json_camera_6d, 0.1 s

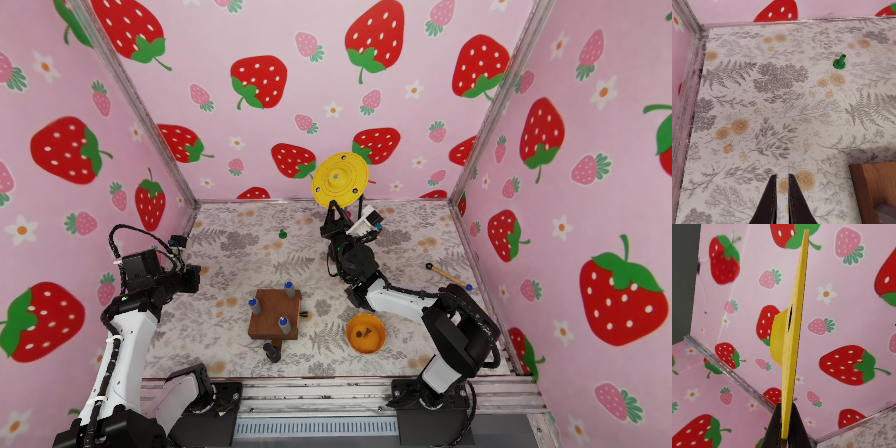R -5 -49 737, -21 -92 32, 45 20 87, 5. L -402 131 796, 6 -15 99, 100 5 -6, 9. Camera 898, -1 -64 -77
{"right": {"position": [-0.005, -0.049, 0.737], "rotation": [0.869, -0.324, -0.375, 0.451, 0.202, 0.869], "gripper": 0.005}, "left": {"position": [-0.402, 0.131, 0.796], "rotation": [0.046, -0.987, -0.151, 0.997, 0.055, -0.057], "gripper": 0.009}}

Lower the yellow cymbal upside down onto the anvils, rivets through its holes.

{"right": {"position": [-0.018, -0.036, 0.718], "rotation": [0.741, -0.375, -0.557, 0.597, -0.011, 0.802], "gripper": 0.000}, "left": {"position": [-0.402, 0.131, 0.796], "rotation": [0.045, -0.987, -0.151, 0.997, 0.054, -0.057], "gripper": 0.009}}
